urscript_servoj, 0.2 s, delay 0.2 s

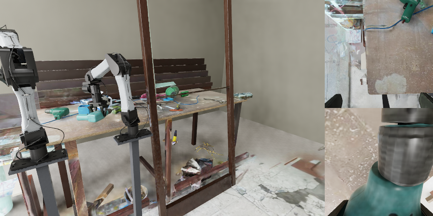R joints 25 98 71 -67 0 76, 258 -103 73, -8 -4 -100, -78 -62 8, 70. L joints 12 77 99 -83 7 11, 279 259 304, 48 -2 -88, -2 -100 1, 92. Camera -847 123 444, 81 -51 -30, -54 -84 0
servoj([0.4279, 1.7181, 1.2357, -1.1727, 0.0006, 1.3241]) # right
rq_move(60) # right
servoj([0.2095, 1.3516, 1.7251, -1.4559, 0.1174, 0.1995]) # left
rq_move(0) # left

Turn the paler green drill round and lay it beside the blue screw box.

servoj([0.4849, 1.7443, 1.1975, -1.0356, -0.0053, 1.7261]) # right
rq_move(129) # right
